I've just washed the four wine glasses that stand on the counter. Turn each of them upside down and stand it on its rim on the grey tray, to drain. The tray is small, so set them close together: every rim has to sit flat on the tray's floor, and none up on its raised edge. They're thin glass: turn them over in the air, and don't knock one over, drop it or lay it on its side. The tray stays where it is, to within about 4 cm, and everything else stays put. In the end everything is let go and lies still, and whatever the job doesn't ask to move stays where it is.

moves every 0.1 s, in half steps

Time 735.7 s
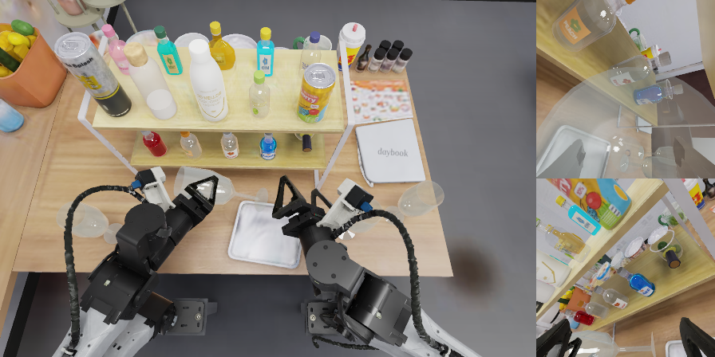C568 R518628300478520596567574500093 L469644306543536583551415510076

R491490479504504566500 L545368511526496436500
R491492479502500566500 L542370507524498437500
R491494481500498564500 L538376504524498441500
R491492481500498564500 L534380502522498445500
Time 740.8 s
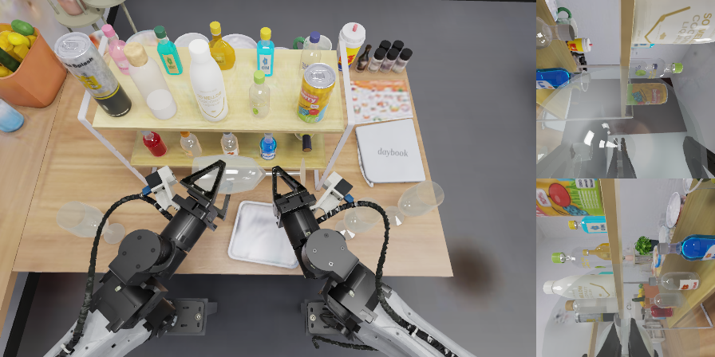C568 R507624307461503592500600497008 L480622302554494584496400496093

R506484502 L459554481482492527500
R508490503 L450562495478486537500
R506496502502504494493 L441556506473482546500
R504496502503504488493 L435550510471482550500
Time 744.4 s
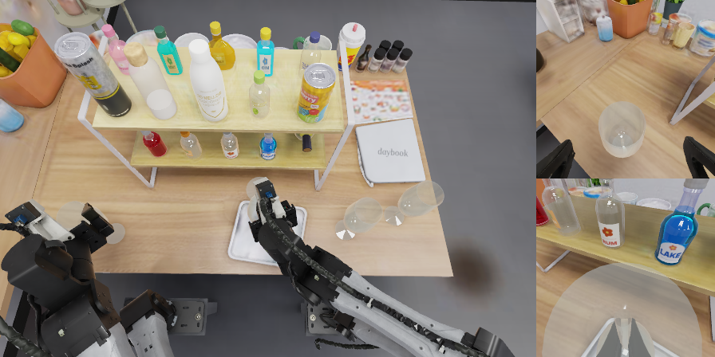C568 R498658306465542584592500538008 L403641286447547570579497562093

R498494506512504507493 L498562494484500493500
R498494506512504507493 L499562492485500491500
R498488506511504509493 L501558492485500491500
R498482506511504509493 L503556492485500491500
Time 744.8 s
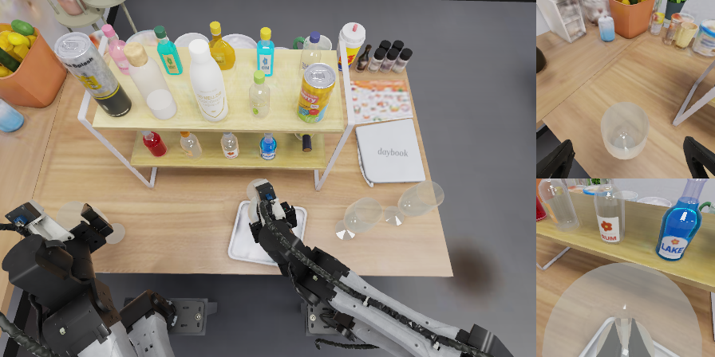C568 R498661306465542584592499538008 L402642286446547569578498562093

R498478506509504509493 L505556492485500491500
R498478506509504509493 L505558492485500491500
R498480504510504507493 L505548492487500491500
R498482504508504507493 L504532494490500493500
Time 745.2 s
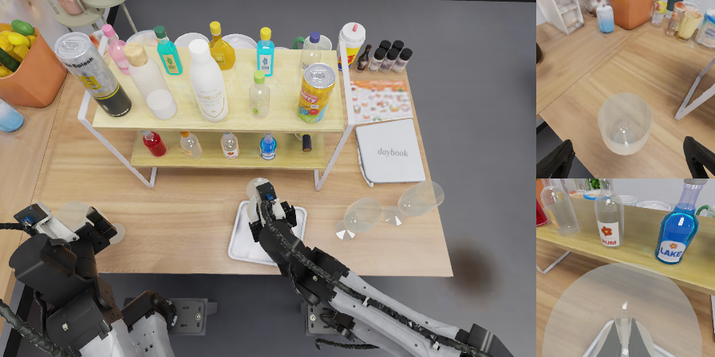C568 R498659306465539585593500538008 L403647286447551568578499562093

R498486502506502504493 L504518494492500495500
R500492502 L502514496494500498500
L500510496
L500506498
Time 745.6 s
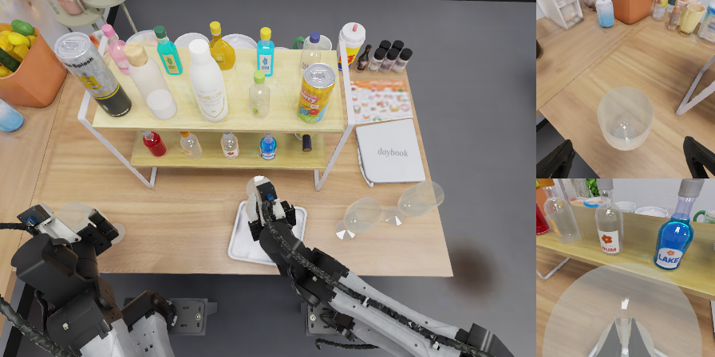C568 R498658307465537586593501537008 L403649285448553566578499562093

hold
hold
hold
hold
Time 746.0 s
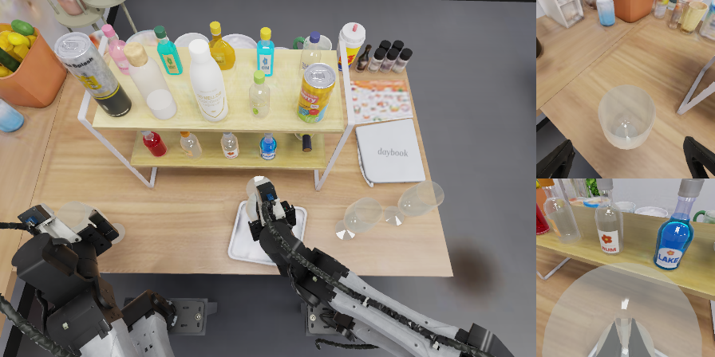C568 R498658307465537586593501537008 L403649285447554566578500563093

hold
R500504498 L496510506
R498508498 L491522509
R498514496 L485542519
R496518498 L478548527
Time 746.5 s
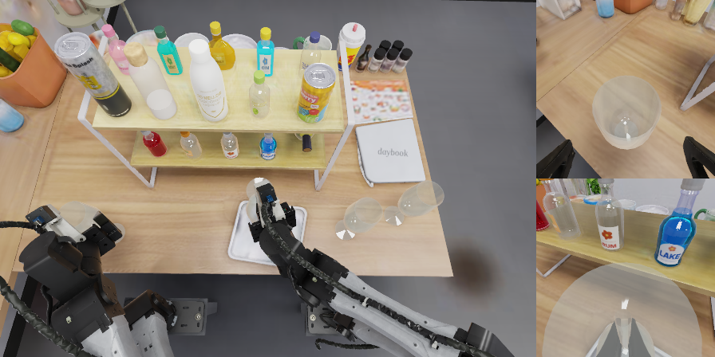C568 R498659306465537586593500537008 L402656286449557564578500563093

R496522500 L474544530508500505500
R496522502 L474532530512500507500
R498516502 L478512531513500509500
R498510502 L478500529513500509500
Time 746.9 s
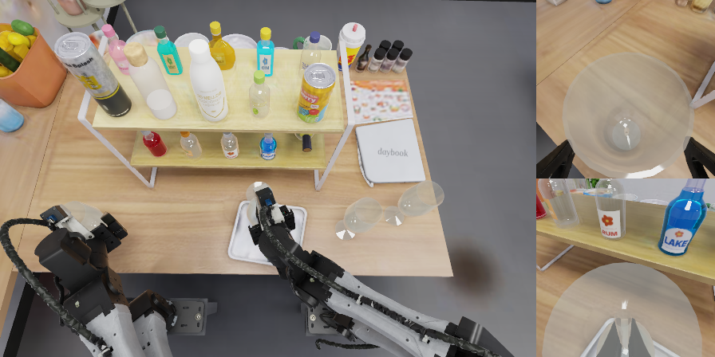C568 R498664305465538585593500538008 L400666289450559563578500563093

R498506504 L480496525513500509500
R498506504 L483498521512500507500
R498508504 L487498519510500507500
R498504504 L489490515510502505500
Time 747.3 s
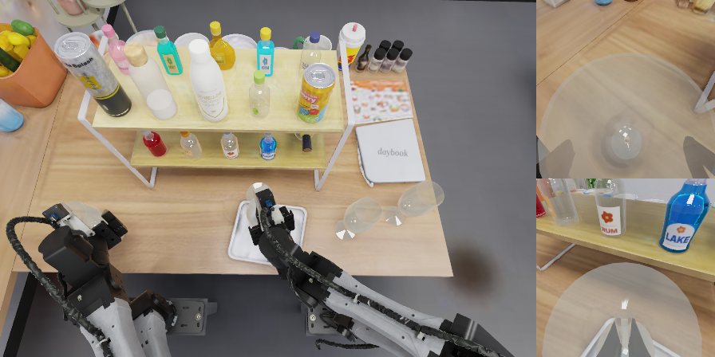C568 R498665305465538586593500538008 L398668291449557564578500563093

R498504504 L489490513510500505500
R500506502 L489494513510500505500
R500510502 L489500513508500505500
R500508502 L491498511506500504500
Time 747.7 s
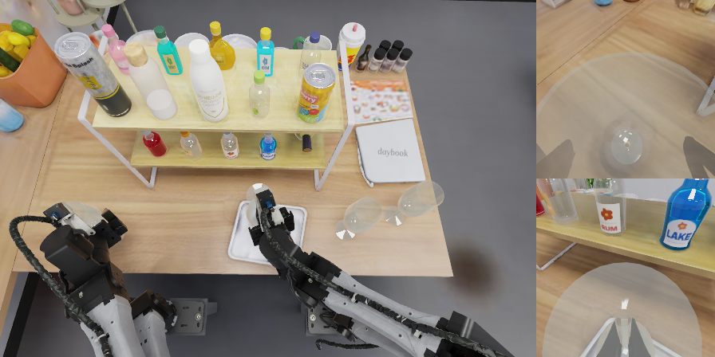C568 R498666305465538586593500538008 L397670292449557564578500563093

R500508504 L491492509508500505500
R498504504 L493488510508500505500
R500504504 L493490510508500505500
L495490508508502503500
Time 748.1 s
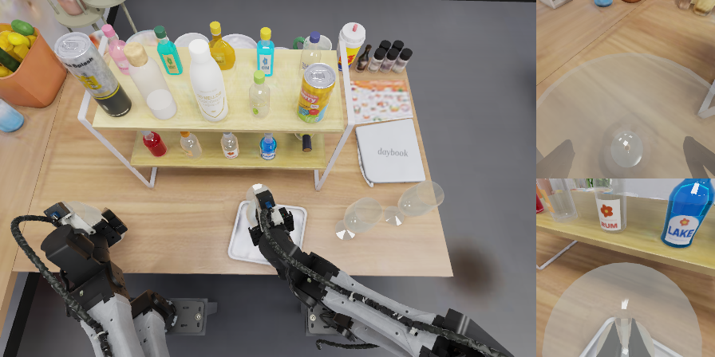C568 R497667305465537586593500538008 L397670293448556565578500563093

L496490506506500502500
L498488506506502502500
L496488506506500502500
L496488506506500502500
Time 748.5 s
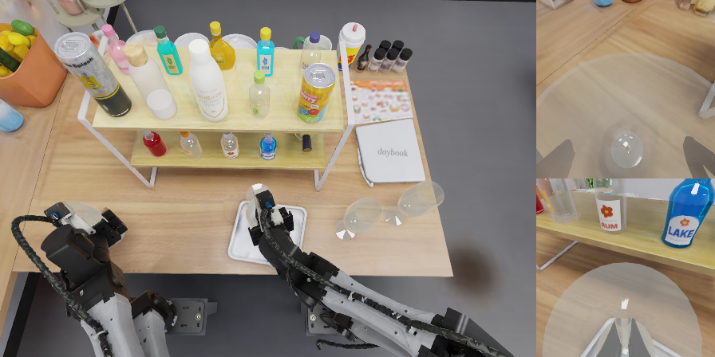C568 R497667306465537586593500538008 L397670293448556565578500563093

L496488506506500502500
L498492504
L500494502
hold
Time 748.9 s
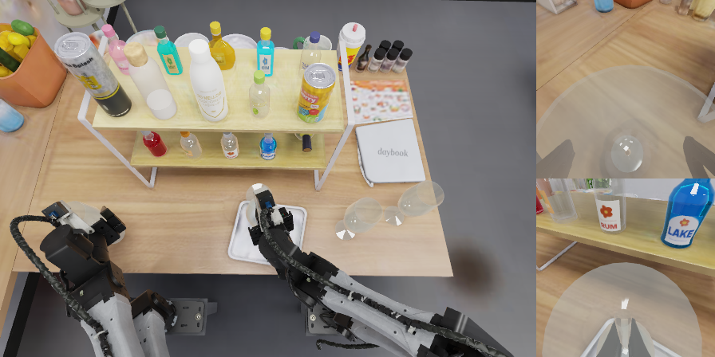C568 R497667306465537586593500538008 L396669293447554566578500563093

hold
hold
R500504500500500500535 L500498500500500500476
R500508500500500500535 L500498500500500500476
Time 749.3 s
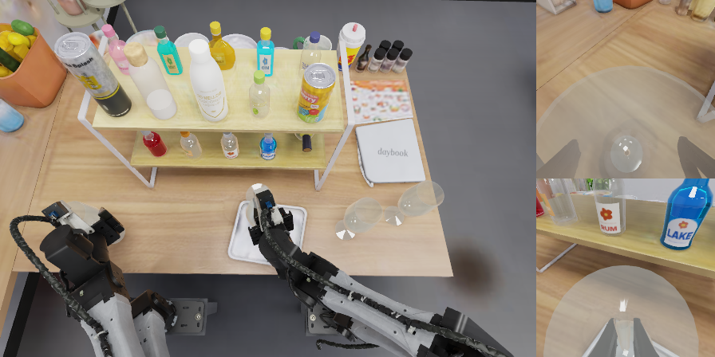C568 R497666306465535587593502537029 L396669293448554566578499563080

R505512488498500498526 L500498500500500500486
R512526477494498494500 L500496500500500500494
R517526455490498497500 L500478500500500500494
R520518441490500503500 L502460500500500500494
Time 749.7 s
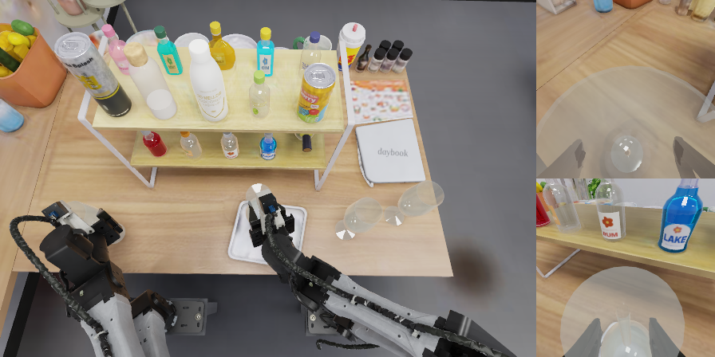C568 R497664303463531588593505537042 L396669293448555566578499563076

R518512439485502515500 L514436507506502494504
R519520447481506521500 L525412518513504491500
R521532461479506515500 L525410524516506493500
R516536469479506515500 L540410529523508487500
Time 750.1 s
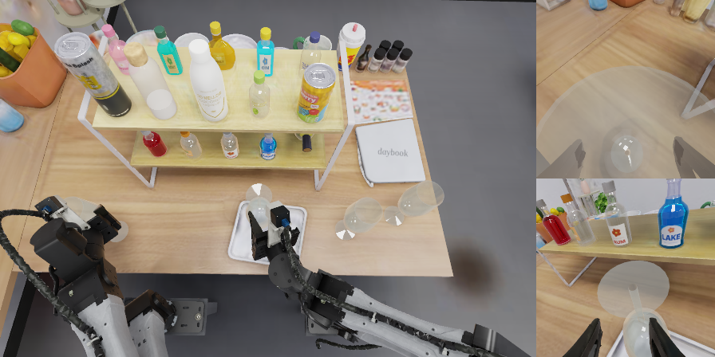C568 R498660296459526587591522536042 L399662294453557567579494561076

R514532473479506517500 L554420528525508480500
R510528473479504517500 L558426528526508478500
R510520475478504523500 L568426529530510472500
R510518475478506525500 L573428525532508468500
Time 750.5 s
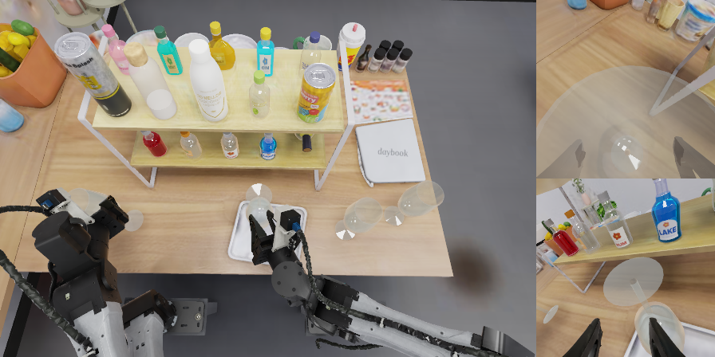C568 R499657294457524587586540532042 L409656297464557574580479556076

R509524479481504519500 L561436520528506474500
R509522481479504519500 L563434518530508470500
R513518483478504523500 L567430516530508466500
R511518485481504517500 L555434516528506472500
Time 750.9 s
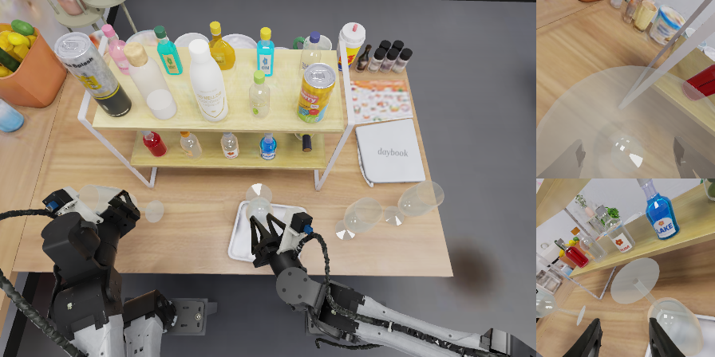C568 R500654292455520587577557527042 L419651299476554581578461548076

R511508487483504521500 L565428514528510468500
R513504489482506523500 L567424510528510464500
R511506489485504515500 L556428508526506472500
R514492493485504521500 L564418506528510468500
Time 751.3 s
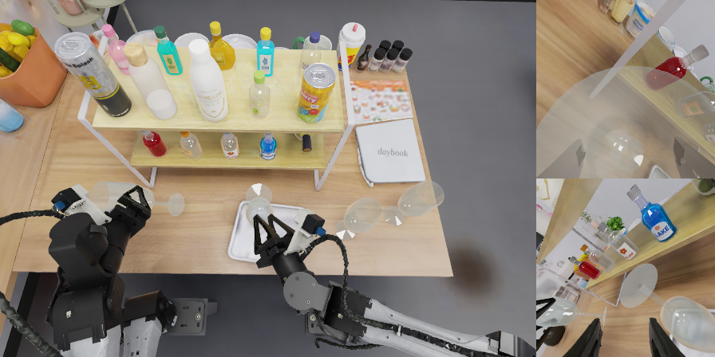C568 R501651291455516588567572521042 L428647299490551586574446541076

R518480497484506525500 L570414503531510462500
R524466502484508533509 L578404501533512456500
R526456504486510537509 L582394501535514452500
R526464506484510535517 L578392505533514450500
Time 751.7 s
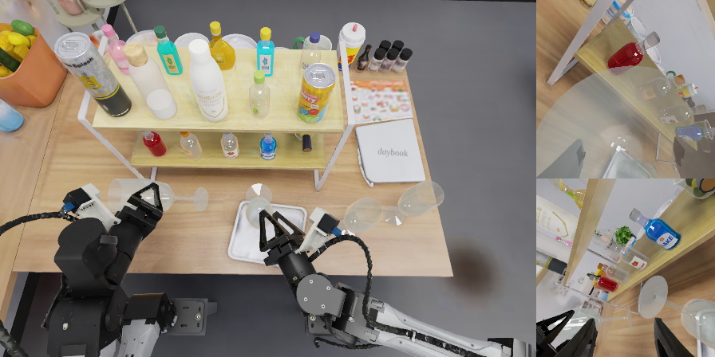C568 R505642291456508589548586516053 L440640299508544590564429529076

R524472506484508533513 L574392507533514450500
R514492503485504517507 L551406509531508462500
R514494501485504517511 L553404514533508460500
R512492501485502517511 L561398516533510456500
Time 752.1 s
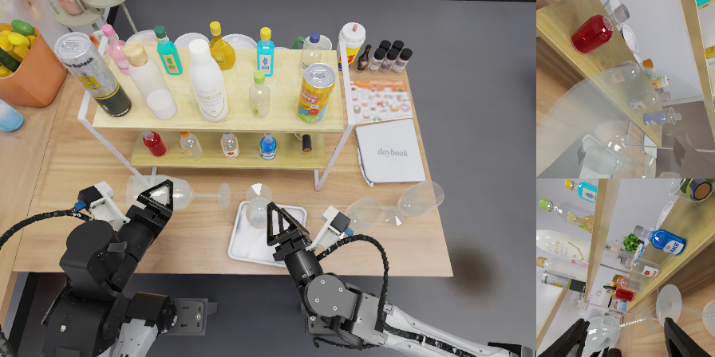C568 R508636292458504591531594510070 L450635299523537590551417521076

R510496501487502511507 L547404515532506464500
R510496501487502511510 L555408518529508460500
R508498501487500511509 L561414522527508456500
R508502501489500507505 L547424523525506462500
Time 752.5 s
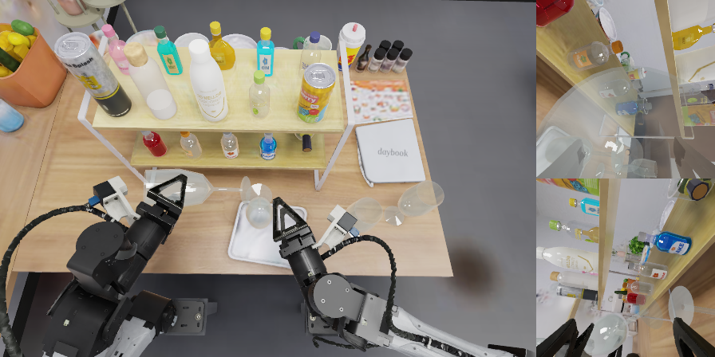C568 R510633292460501592519598507082 L460630300536528589538408513076

R508498501489500507508 L559428522523508459500
R506498498489500509508 L565434522521508455500
R504498498490500505505 L559438518521508461500
R506498500490500505500 L559444518521508461500
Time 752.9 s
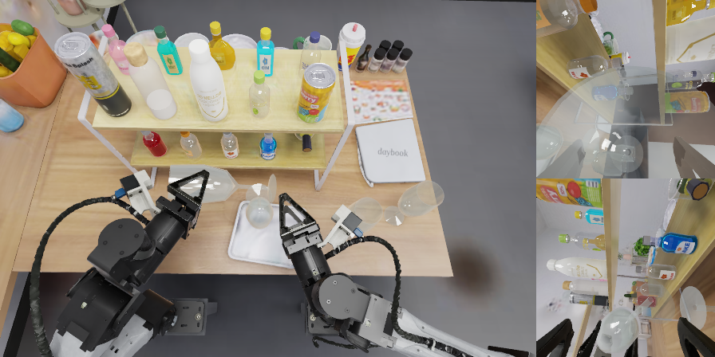C568 R511630293462499592509600504090 L470629302547521586525404510076

R508500501490500505500 L553444519521506459500
R508500501490500505500 L555446516521506459500
R508500499490500503500 L555446514521506459500
R504502504492498501500 L541446511520502463500
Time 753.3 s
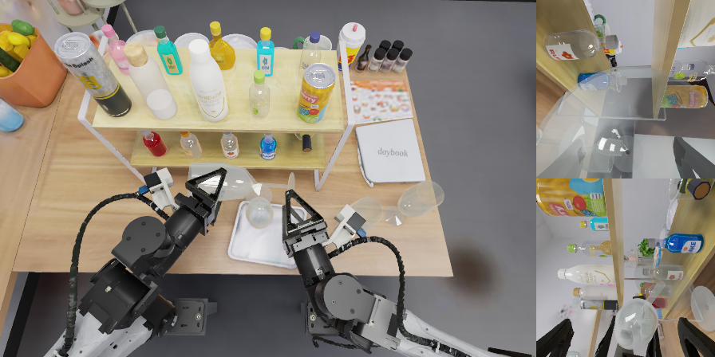C568 R513627293463498593499600502090 L479631303554515583514401509076

R501506510492498499500 L529442510522500465500
R493510522492498495500 L517442509522498471500
R480508531492494493500 L512446507520496475500
R469508538493492491500 L506446504519496479500
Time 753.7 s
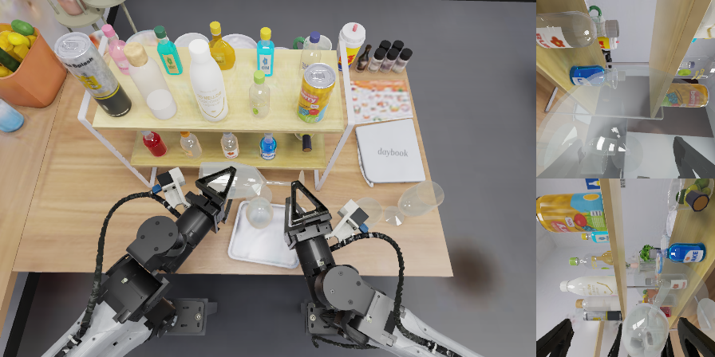C568 R514627298469498595497600501090 L483633305555512582508401508076

R466508536495488492500 L502444502519496481500
R466506526496486494500 L498448504517496483500
R469502520496486496500 L498452504515496485500
R471498516496486496500 L498454502515496487500
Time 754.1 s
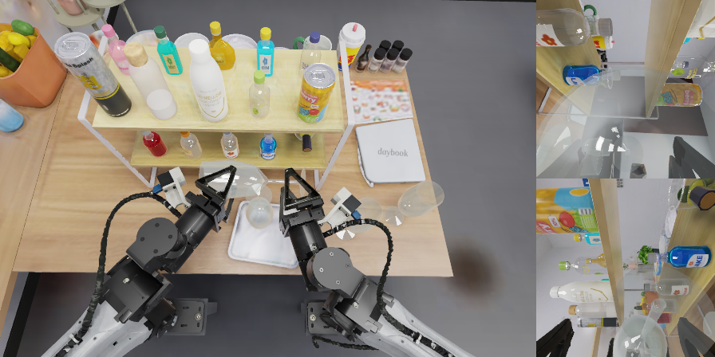C568 R512627303468499595497600500090 L483632305555509583506400506076

R475496514496488496500 L498456502515496487500
R477500513496490494500 L498458502513498489500
R479500511496490494500 L498466502511498491500
R479500511497490492500 L498476500506498494500
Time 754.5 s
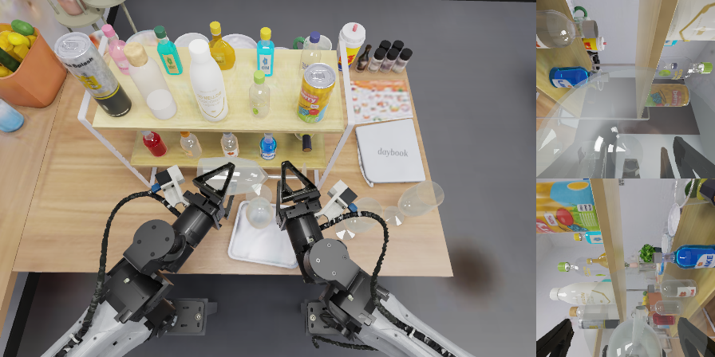C568 R511626306467499595496600500090 L483628305554503584502400502076

R482502507497490492500 L500484500504500496500
R484500503497490492466 L500490500
R484502499495490492466 L500494498
R486504499495492492482 L500496498
